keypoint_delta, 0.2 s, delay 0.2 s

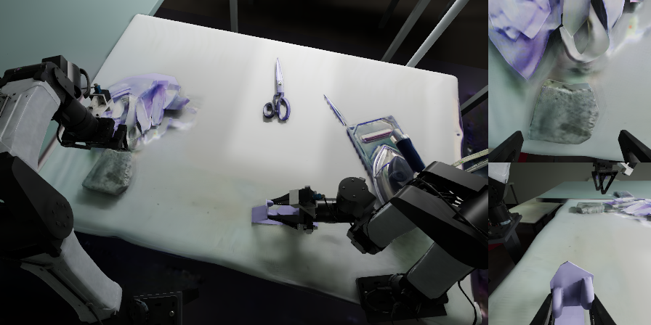R 72 639 144, -98 19 5, 6 5 100, 35. L -353 609 302, 0 100 -1, 100 0 -7, 94. Camera 701, 0 92 39, 100 0 0

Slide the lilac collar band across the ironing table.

R509506503502509508499505487 L500500500505500499496500500
